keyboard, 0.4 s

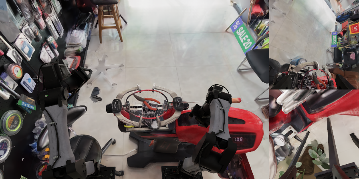R 310 815 334, -15 99 2, 79 13 -59, 57. L -239 580 463, 32 51 80, 68 -71 18, 69. Camera 1902, -2 83 55, 100 2 0

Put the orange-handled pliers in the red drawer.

R> a10 r6 w5 i1 q4
